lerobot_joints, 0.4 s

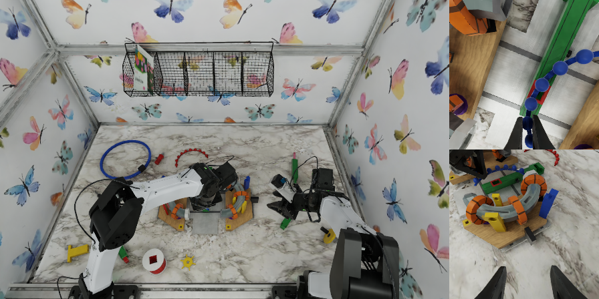R joints -10 79 39 -28 -46 -60, 283 -229 107, 39 67 -63, 87 -50 0, 51. L joints -51 119 92 -59 -15 -72, 294 15 67, 26 13 -96, 37 -93 -2, 12. Camera -122 -60 883, 63 0 -78, 0 -100 0
{"right_j1.pos": -9.8, "right_j2.pos": 78.8, "right_j3.pos": 39.5, "right_j4.pos": -28.1, "right_j5.pos": -45.8, "right_j6.pos": -60.0, "right_grip.pos": 54, "left_j1.pos": -51.4, "left_j2.pos": 119.5, "left_j3.pos": 92.5, "left_j4.pos": -59.1, "left_j5.pos": -15.3, "left_j6.pos": -72.5, "left_grip.pos": 12}

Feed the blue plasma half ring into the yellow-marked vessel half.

{"right_j1.pos": -9.8, "right_j2.pos": 78.8, "right_j3.pos": 39.5, "right_j4.pos": -28.1, "right_j5.pos": -45.8, "right_j6.pos": -60.0, "right_grip.pos": 54, "left_j1.pos": -51.1, "left_j2.pos": 118.6, "left_j3.pos": 92.1, "left_j4.pos": -58.5, "left_j5.pos": -13.5, "left_j6.pos": -70.5, "left_grip.pos": 0}
